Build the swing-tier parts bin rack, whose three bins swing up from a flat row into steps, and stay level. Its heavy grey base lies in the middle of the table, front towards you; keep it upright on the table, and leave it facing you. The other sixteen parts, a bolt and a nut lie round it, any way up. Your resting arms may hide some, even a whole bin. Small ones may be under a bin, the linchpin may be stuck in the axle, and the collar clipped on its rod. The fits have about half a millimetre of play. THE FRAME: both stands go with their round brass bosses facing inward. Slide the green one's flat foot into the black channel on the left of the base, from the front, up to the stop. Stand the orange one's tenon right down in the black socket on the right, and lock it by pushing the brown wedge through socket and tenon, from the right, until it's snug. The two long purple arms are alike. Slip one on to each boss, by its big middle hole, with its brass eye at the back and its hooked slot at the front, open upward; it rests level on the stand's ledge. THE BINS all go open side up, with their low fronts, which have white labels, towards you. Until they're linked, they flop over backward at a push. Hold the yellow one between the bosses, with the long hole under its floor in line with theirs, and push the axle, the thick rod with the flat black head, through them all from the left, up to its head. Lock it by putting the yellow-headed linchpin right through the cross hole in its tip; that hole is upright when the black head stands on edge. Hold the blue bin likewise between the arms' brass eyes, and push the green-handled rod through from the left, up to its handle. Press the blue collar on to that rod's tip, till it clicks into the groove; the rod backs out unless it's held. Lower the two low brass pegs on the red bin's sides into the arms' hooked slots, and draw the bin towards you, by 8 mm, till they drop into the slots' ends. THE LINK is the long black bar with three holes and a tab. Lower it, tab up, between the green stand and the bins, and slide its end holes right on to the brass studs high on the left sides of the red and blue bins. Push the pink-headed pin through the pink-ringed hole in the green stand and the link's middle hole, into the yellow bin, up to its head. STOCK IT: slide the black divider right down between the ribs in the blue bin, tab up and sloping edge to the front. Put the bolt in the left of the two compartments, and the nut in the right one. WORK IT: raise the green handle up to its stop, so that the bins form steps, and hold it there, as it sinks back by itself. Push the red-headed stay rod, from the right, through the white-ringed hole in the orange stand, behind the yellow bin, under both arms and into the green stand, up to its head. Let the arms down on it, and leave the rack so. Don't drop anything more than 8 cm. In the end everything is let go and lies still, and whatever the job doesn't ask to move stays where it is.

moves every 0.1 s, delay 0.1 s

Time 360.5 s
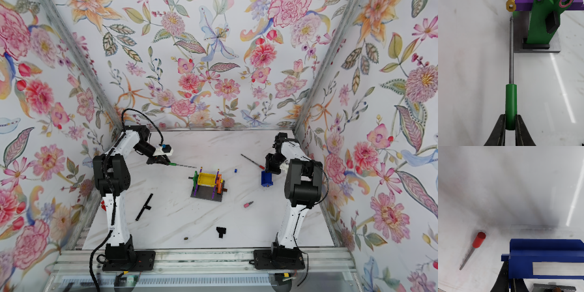C551 R563715379479597507484503401003 L435702385564576490483501401012

R495494493500505504499
R496493495501505503499
R496492497501504502499
R496492496501504502499
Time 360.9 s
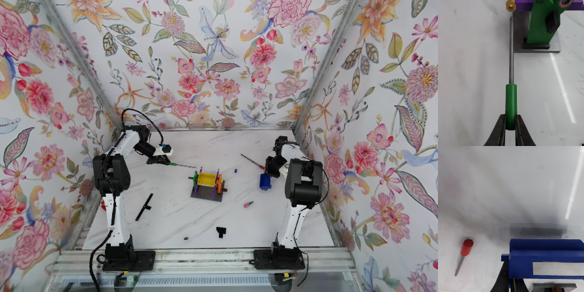C551 R562719377474596505478499402003 L435702385564576490483501401012

R496492496501504502499
R497490497501503501499
R497487499
R498485500
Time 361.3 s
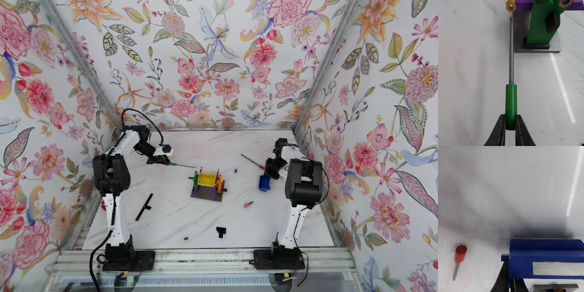C551 R561720376473596504476497403003 L435702385564576490483501401012

R498485499
R498485499
R498485499
R498485499
R498485499
R498485499
R498486498
R498490498
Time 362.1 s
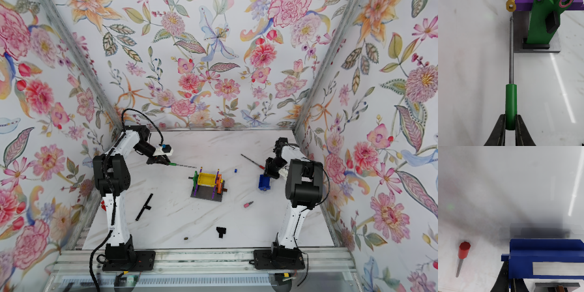C551 R561719376473596506475499403003 L435702385564576490483501401012

R498495498
R498499498
R498499498
R498499499
R498499499
R498499499
R498499499
R498499499
hold
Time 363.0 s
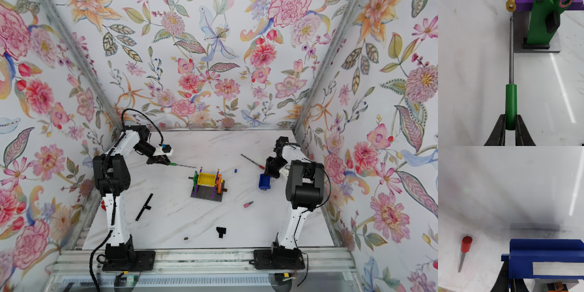C551 R561717376473596507474499403003 L435702385564576490483501401012

hold
hold
hold
hold
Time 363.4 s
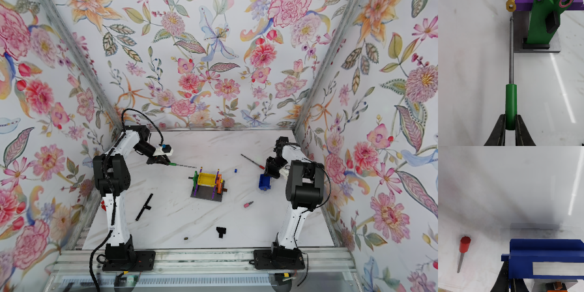C551 R561717375473596506474499403003 L435702385564576490483501401012

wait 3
R500503500
R500506500
R500509500
R500511500
R500514500499499501499
R499517498
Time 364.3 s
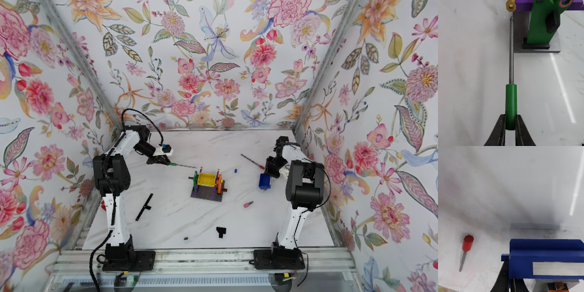C551 R561717376473596508474500403003 L435702385564576490483501401012

R499516497
R498516497
R499516496
R498516495
